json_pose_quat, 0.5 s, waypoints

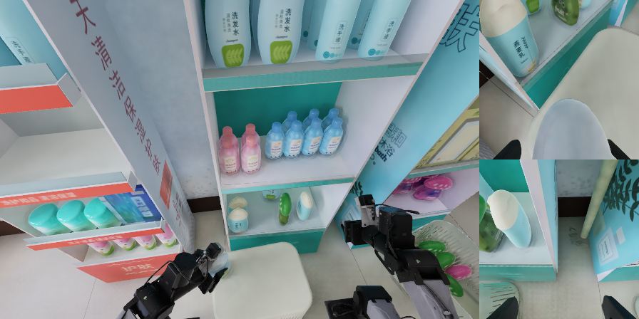R 220 -327 203, 74 -1 -67, -1 -100 0, 73. L 164 136 135, 50 -63 -60, -79 -61 -2, 67. Camera -76 63 884, 68 -4 -73, -10 -99 -3
{"right": {"position": [0.220, -0.327, 0.203], "rotation": [0.003, 0.915, -0.003, 0.404], "gripper": 0.073}, "left": {"position": [0.164, 0.136, 0.135], "rotation": [0.189, 0.800, -0.398, 0.408], "gripper": 0.067}}

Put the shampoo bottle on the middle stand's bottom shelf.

{"right": {"position": [0.220, -0.327, 0.202], "rotation": [0.003, 0.915, -0.003, 0.403], "gripper": 0.074}, "left": {"position": [0.168, 0.126, 0.143], "rotation": [0.240, 0.754, -0.378, 0.480], "gripper": 0.068}}
